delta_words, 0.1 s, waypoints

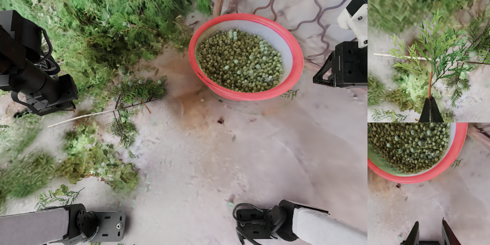R 290 290 229, -2 92 39, 100 1 2, 28. L -300 425 236, -4 99 16, 92 -2 39, 0. Camera 564, 1 91 41, 100 -1 0

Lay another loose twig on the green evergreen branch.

R down 1 cw 1 open 1 L right 41 down 7 away 11 tipnear 1 tipleft 1
